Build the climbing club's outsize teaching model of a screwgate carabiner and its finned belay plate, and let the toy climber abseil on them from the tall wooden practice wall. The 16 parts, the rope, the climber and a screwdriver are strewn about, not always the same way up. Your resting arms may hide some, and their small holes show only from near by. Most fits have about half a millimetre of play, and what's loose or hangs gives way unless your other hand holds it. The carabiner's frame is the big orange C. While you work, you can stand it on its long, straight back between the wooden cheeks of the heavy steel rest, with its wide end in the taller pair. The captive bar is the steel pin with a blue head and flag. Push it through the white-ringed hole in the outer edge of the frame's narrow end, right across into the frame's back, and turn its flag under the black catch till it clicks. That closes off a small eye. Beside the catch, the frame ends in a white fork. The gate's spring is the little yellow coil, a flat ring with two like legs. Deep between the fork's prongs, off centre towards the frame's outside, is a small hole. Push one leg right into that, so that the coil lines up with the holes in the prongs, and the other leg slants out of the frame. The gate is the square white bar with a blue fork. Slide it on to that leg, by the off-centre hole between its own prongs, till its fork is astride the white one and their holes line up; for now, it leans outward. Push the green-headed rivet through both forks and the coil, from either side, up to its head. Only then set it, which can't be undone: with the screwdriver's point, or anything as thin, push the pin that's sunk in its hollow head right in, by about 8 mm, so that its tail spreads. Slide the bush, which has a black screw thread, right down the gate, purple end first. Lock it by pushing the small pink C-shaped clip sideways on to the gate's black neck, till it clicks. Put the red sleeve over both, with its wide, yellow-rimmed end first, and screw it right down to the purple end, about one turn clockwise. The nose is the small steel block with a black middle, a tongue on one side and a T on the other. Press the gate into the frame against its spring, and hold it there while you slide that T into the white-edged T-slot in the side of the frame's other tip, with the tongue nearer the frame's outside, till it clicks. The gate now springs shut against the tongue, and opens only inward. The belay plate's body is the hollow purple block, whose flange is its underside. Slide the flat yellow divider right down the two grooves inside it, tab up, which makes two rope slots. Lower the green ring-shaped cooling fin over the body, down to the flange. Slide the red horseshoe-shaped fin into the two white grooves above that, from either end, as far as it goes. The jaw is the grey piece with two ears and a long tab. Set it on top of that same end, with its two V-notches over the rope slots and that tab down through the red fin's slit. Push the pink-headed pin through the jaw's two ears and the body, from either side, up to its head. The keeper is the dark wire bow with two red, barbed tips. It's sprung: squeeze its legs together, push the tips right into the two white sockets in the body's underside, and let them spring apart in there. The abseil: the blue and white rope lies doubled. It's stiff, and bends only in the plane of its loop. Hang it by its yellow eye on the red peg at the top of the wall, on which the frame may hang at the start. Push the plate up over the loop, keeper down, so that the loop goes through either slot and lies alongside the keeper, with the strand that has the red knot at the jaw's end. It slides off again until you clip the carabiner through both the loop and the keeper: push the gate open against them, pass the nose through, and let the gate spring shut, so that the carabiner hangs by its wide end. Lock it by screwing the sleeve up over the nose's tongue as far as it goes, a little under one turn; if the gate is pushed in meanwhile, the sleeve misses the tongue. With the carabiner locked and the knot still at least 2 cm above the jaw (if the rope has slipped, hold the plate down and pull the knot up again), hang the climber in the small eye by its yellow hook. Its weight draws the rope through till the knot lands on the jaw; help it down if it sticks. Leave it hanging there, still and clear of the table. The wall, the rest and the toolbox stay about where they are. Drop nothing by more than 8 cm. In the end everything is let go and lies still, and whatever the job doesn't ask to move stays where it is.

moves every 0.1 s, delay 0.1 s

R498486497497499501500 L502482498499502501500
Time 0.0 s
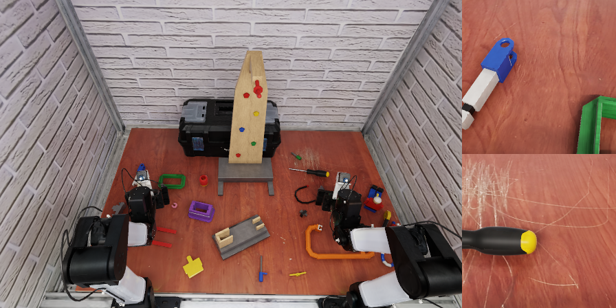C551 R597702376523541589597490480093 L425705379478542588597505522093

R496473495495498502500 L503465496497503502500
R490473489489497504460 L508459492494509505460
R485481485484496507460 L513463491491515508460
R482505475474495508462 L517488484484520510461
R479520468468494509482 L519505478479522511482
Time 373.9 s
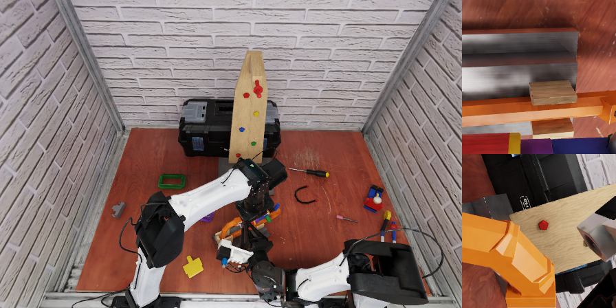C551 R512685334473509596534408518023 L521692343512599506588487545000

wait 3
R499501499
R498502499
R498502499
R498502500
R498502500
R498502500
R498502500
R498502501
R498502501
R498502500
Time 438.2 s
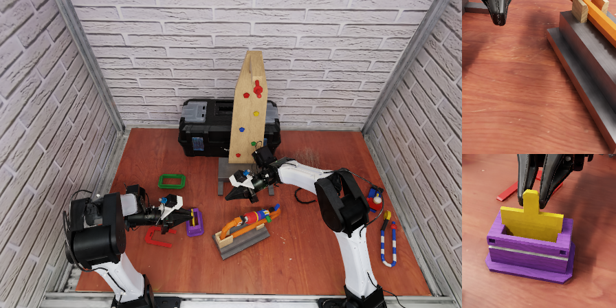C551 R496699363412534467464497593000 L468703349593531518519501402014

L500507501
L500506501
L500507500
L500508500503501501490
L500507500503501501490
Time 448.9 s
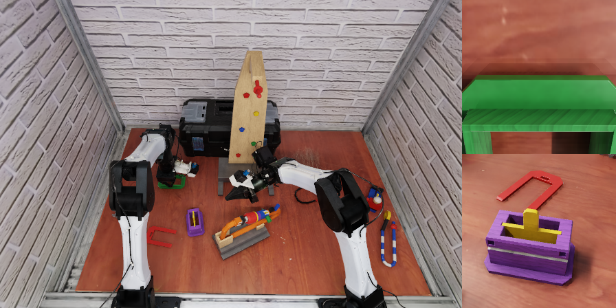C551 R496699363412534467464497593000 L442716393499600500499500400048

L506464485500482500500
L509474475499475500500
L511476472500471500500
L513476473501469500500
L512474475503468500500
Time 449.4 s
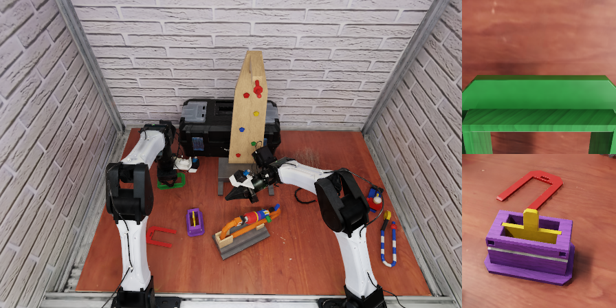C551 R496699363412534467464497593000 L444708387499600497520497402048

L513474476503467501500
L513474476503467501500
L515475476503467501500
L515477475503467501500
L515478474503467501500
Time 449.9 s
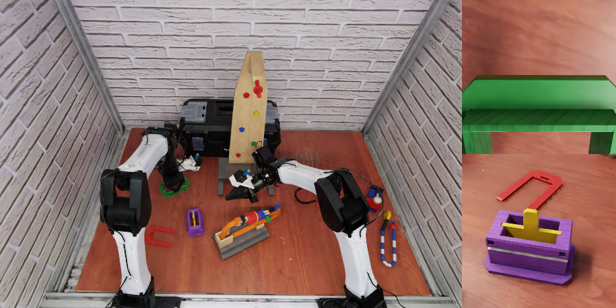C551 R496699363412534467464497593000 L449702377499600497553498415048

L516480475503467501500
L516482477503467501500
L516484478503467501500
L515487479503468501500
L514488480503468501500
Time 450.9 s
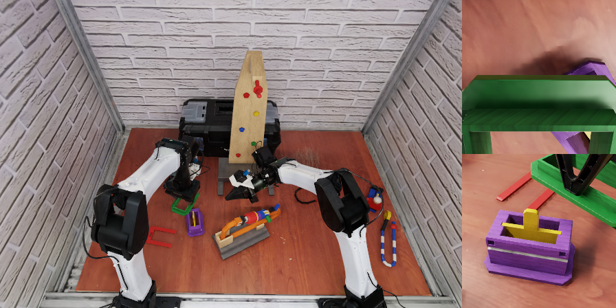C551 R496699363412534467464497593000 L462698360498600495594500466048

L511494491505476500500
L510495491505477500500
L509494493506478500500
L508495493506479500500
L508495494506480500500
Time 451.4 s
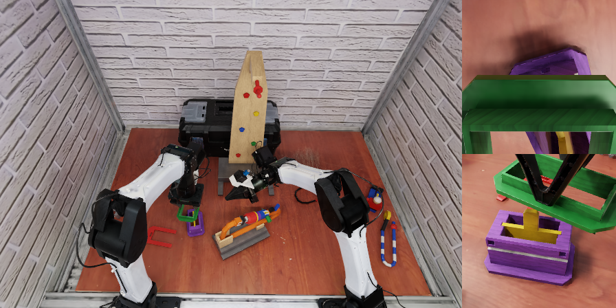C551 R496699363412534467464497593000 L466698354498600494599501489048

L508495494506480500500
L508495494506480500500
L506501495505482500500
L505504497505485500500
L503506500505488500500
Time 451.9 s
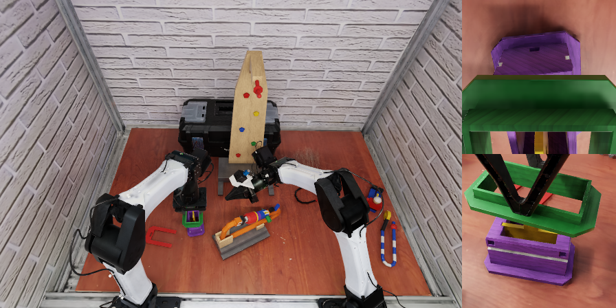C551 R496699363412534467464497593000 L469700350499600495600502509048

L502505503506492500500
L502503505506494500500
L501502506506496500500
L501502506506497500500
L500504505505498500500
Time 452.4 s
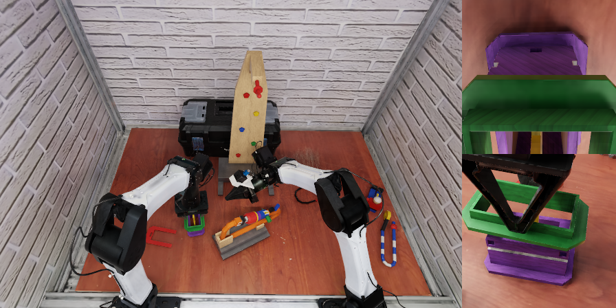C551 R496699363412534467464497593000 L470704349499600495599502516048

L500504505505498500500
L500501505505498500500
L500498505505498500500
L500497505504498501500
L500497505504498501500
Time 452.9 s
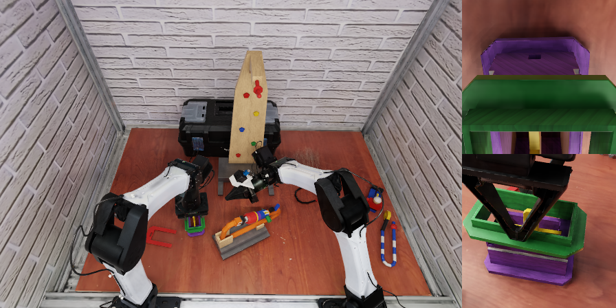C551 R496699363412534467464497593000 L470706349499600496599501516048

L500497505504498501500
L500497505504498501500
L500497505504499500500
L499497503503499500500
L498497501
L498497501
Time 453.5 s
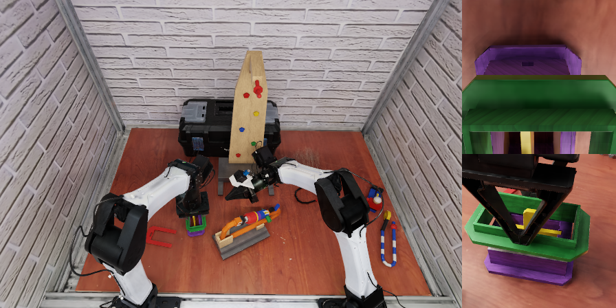C551 R496699363412534467464497593000 L471706350500600498598500518048

L498498500
hold
hold
hold
hold
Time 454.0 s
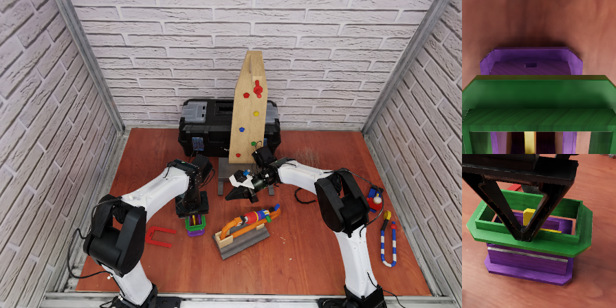C551 R496699363412534467464497593000 L470705350500600499598500518048

L497501498500500501500
L494502497501499501500
L495502498
L497502500
L499502503
L499502502
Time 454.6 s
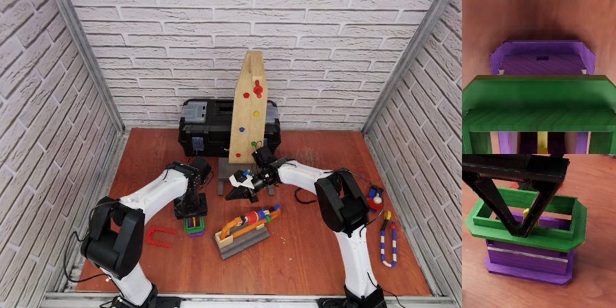C551 R496699363412534467464497593000 L469706349499600500598501518048

L499501502
hold
hold
hold
hold
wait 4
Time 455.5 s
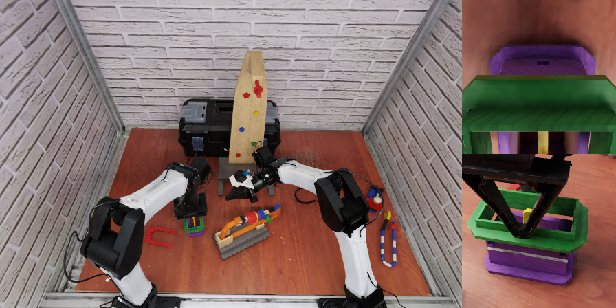C551 R496699363412534467464497593000 L469706349499600500598501519048

hold
L501502500
L501503501
L501504500
L500506500
L500507499
L500508499
L500506499
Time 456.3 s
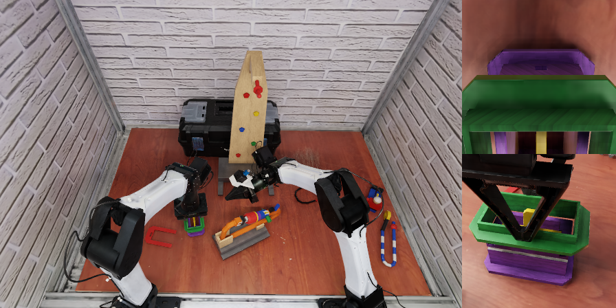C551 R496699363412534467464497593000 L469707350499600501598500519048

L500505499
L500504499
L500504499
L500504499
L500504499
L500504499
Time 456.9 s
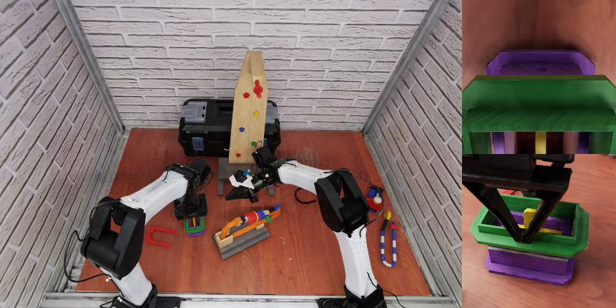C551 R496699363412534467464497593000 L469708350499600501598500519048

L500503499
L500503499
L500503499
L500502499
hold
hold
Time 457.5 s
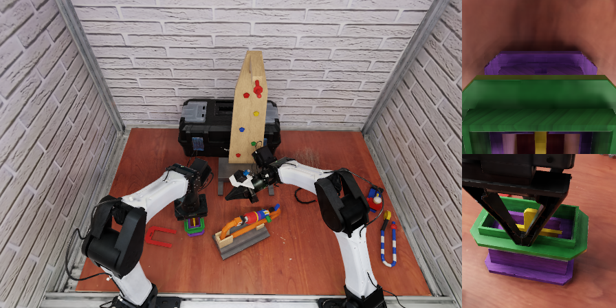C551 R496699363412534467464497593000 L469708349499600501598501519048

hold
L500503500
L500506500
L500506500
L500506500
L500507501
L500505501
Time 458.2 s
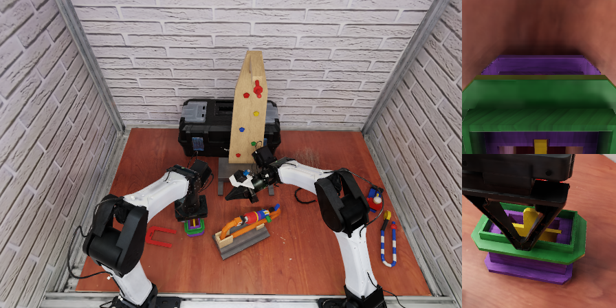C551 R496699363412534467464497593000 L469710349499600500598501519048

L500506501
L500507501
L500506501
L500506501
L500507502
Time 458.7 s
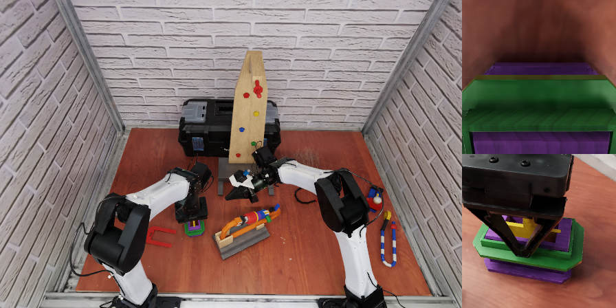C551 R496699363412534467464497593000 L469713349499600500598501519048

L500505502
L500506502
L500507502
L500505502
L500506502
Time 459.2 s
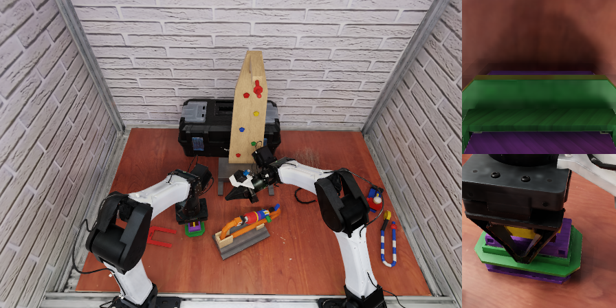C551 R496699363412534467464497593000 L469715349498600500598502519048

L500507502
L500506502
L500504501
L500500500
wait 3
L501500501501500500514
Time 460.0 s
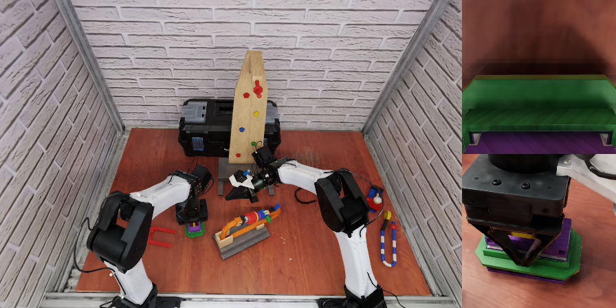C551 R496699363412534467464497593000 L469716349499600500598501519048

L501500501501500500514
L501500501500500500511
hold
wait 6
L500481501
L499463500
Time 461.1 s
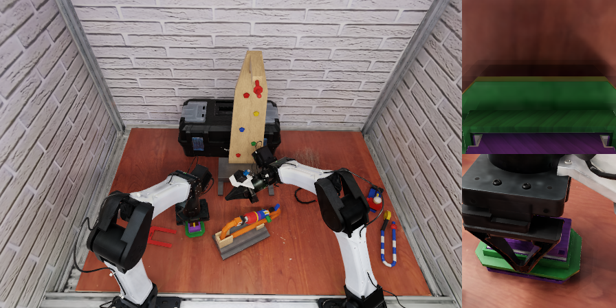C551 R496699363412534467464497593000 L469716349498600500598502519061

L485453497501492499518
L471450492501485499518
L458457484500479499510
L456464483499477499500
L471476485499484499500
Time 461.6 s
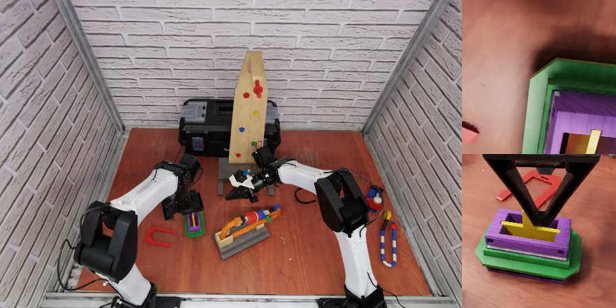C551 R496699363412534467464497593000 L460703350499600502594501533078

L474482484498483498500
L474485483499481498500
L470487482500477498500
L470490480500475499500
L475495481499476499500
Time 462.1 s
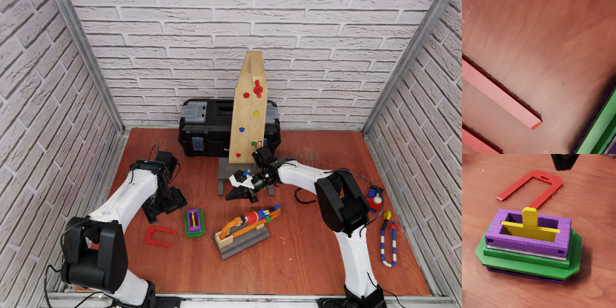C551 R496699363412534467464497593000 L448699347499600501582500557078

L479500483499475499500
L482502485499475499500
L485503487500474499500
L487502491502474499500
L489502493503475499500
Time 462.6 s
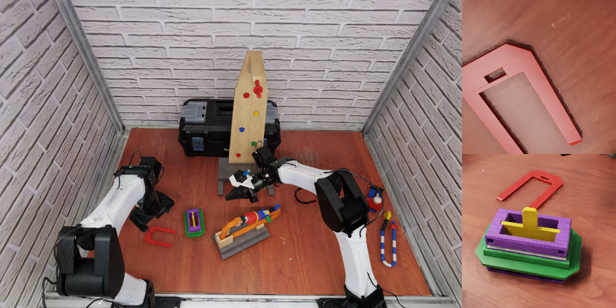C551 R496699363412534467464497593000 L439701343499600498561503580078

L492500495503481499500
L494498496503482499500
L494497496503482499500
L494497495503482499500
L493497494503481499500
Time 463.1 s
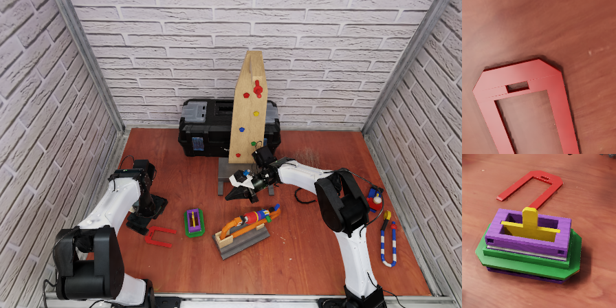C551 R496699363412534467464497593000 L436703342499600498539502592078

L493497494503480499500
L494496494503482499500
L497496495502488499500
L500495495502493499500
L501495496502496499500
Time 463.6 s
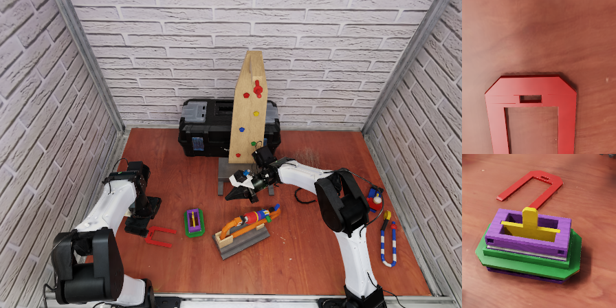C551 R496699363412534467464497593000 L433703341499600499521502598078

L501495496502498499500
L501495496
L500496496
L500498497
L500500497
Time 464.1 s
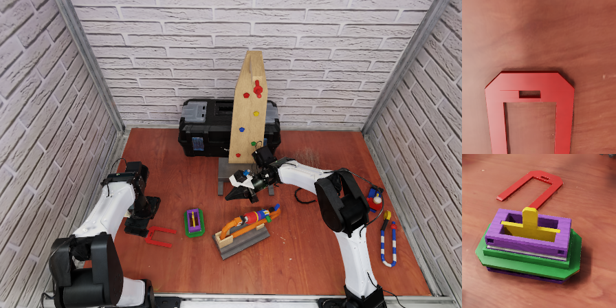C551 R496699363412534467464497593000 L433702341500600501518499598078

L501501497
L500501497
hold
hold
hold
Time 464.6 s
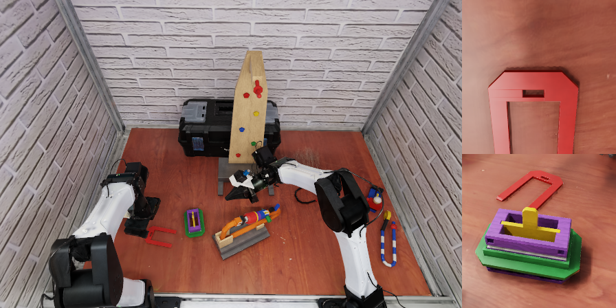C551 R496699363412534467464497593000 L433702340500600501518499598078

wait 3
L499514500
L498527500
L497534502
L497524508
L498521513503502500500
L498519513503502500500
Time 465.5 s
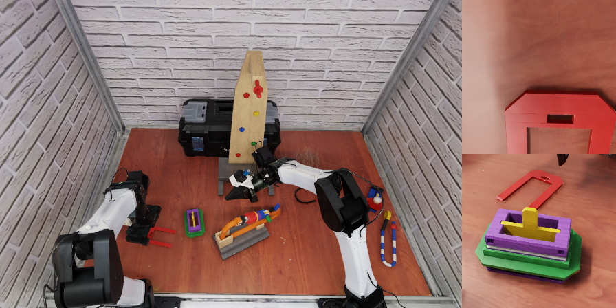C551 R496699363412534467464497593000 L433710337500600498517502599078

L499521509
L499520507
L499516508
L499514508
L499514508
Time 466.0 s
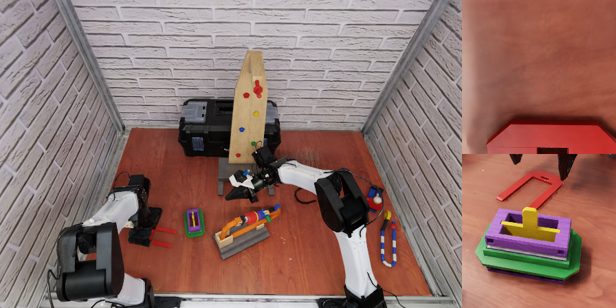C551 R496699363412534467464497593000 L433716338501600499517501598078

L500514506
L500514505
L500511505
L500508506
L500506506
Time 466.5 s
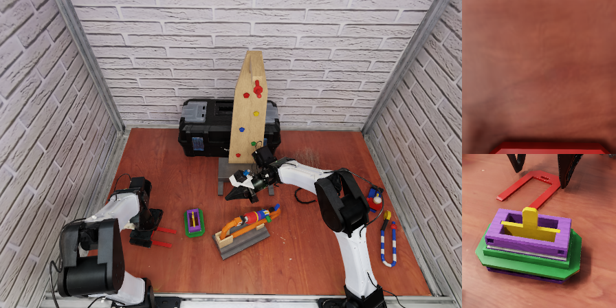C551 R496699363412534467464497593000 L433719339500600500517500598078

L500506504
L500505504
L500505503
L500504503
L500502502
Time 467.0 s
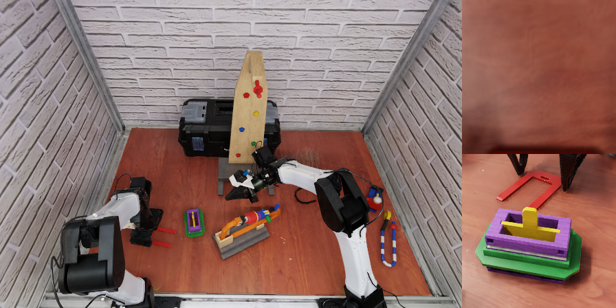C551 R496699363412534467464497593000 L433720339500600500518500598078

hold
hold
hold
L500500500500500500492
L500500500500500500492
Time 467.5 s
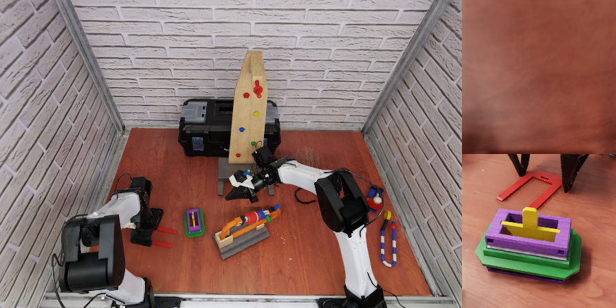C551 R496699363412534467464497593000 L433721340501600500519500598077

L500500500500500500484
L500500500500500500484
L500500500500500500484
L500500500500500500484
L500500500500500500492
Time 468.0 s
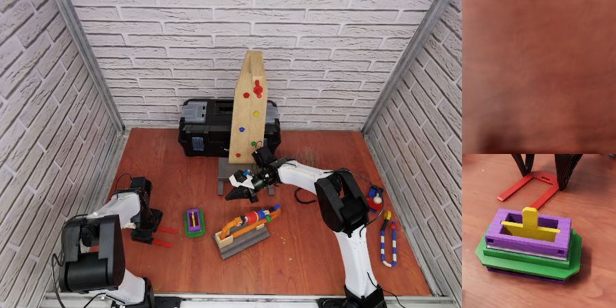C551 R496699363412534467464497593000 L433721340501600500519500598062

L500500500500500500492
L500500500500500500492
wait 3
L500481500
L500461501500502500490
L502458511501510500490
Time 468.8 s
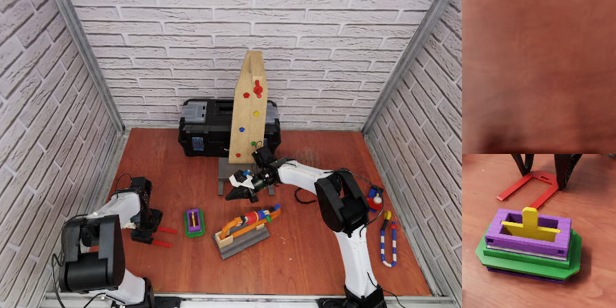C551 R496699363412534467464497593000 L433720340501600499519501598062

L504462520502518500490
L506473526500524500490
L508479529497527500490
L507485522497521500490
L508485524498520500490
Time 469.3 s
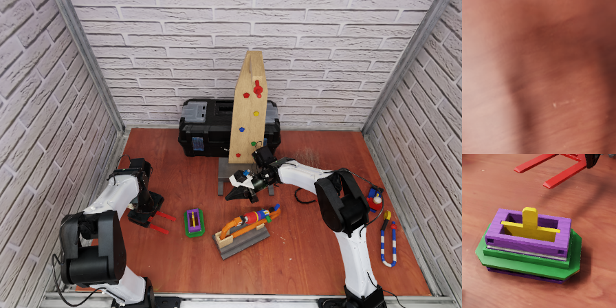C551 R496699363412534467464497593000 L433708351501600502539498592062

L510484526498521500490
L510485527498519500490
L513487532499521500490
L516490531498523500490
L514492525498519500490
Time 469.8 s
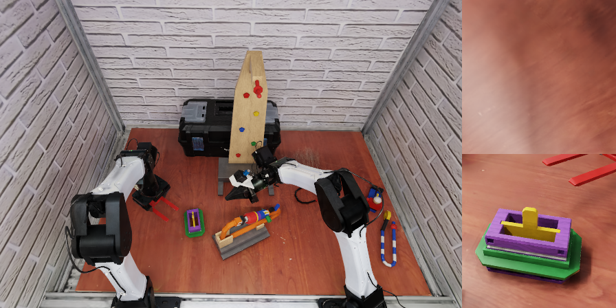C551 R496699363412534467464497593000 L436704363501600501559499580062

L517495524499520500490
L520497522498521500490
L524500525499522501490
L526503525499523501490
L524505518499521501490
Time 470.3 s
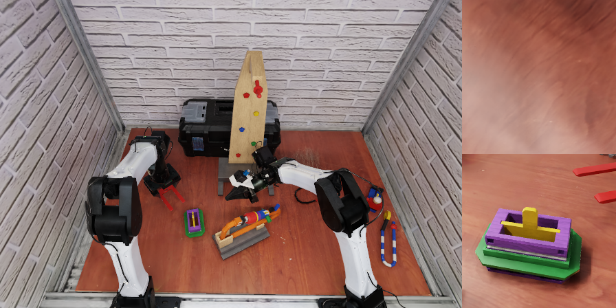C551 R496699363412534467464497593000 L444705374501600500578499563062

L523505516500520501490
L522506514500519501490
L523506514501519501490
L523508514501518501490
L523508513502517501490
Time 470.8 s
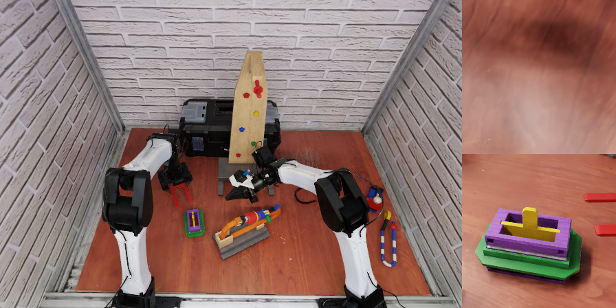C551 R496699363412534467464497593000 L453709379501600498591500542062

L516504511502512501490
L515503511503511501490
L513502512504511501490
L514503512504511501490
L512503511503508501490
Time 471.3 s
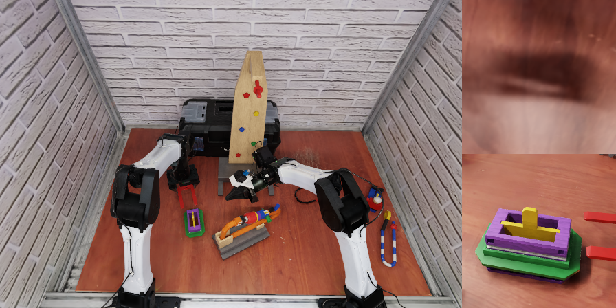C551 R496699363412534467464497593000 L459713381501600497596500527062

L510501508503506501490
L507499505503504501490
L507498501503504501490
L507499498503504501490
L507499495502504501490
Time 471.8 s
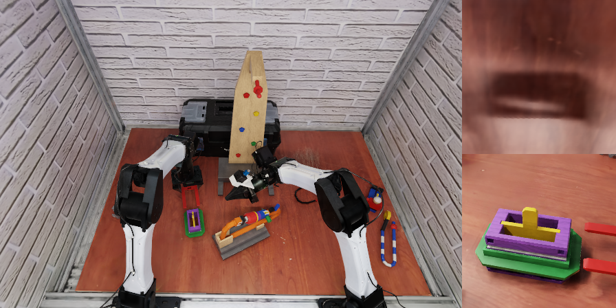C551 R496699363412534467464497593000 L462715381501600497598500521062

L506496497503503501490
L505492502504502501490
L503490504505502501490
L502489504505501501490
L502489504505501500490
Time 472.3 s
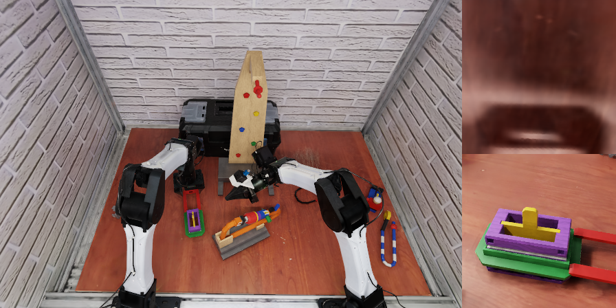C551 R496699363412534467464497593000 L463717379500600495598501519062

L502489504505501500490
L502490504504501500490
L502491504503501500490
L501495502
L500497501
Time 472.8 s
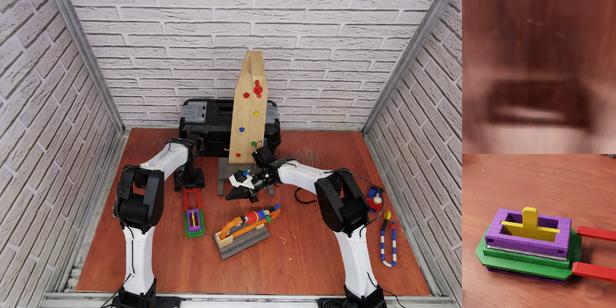C551 R496699363412534467464497593000 L463715380500600499598500518062

L500498501
L500498501
L500498501
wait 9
L500499498500499501490
L499497496501498501490
L499497496
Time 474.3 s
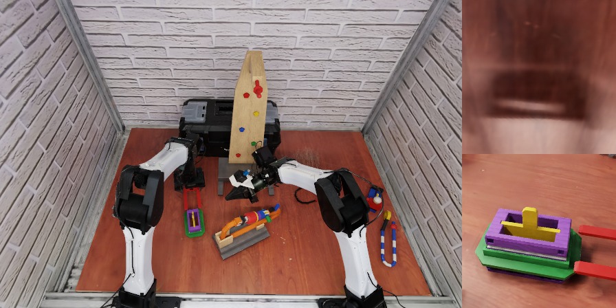C551 R496699363412534467464497593000 L463714380500600500598500518062

L499499494
L499504493
L499508493498498502490
L499509494498498502490
L499509494498498501490
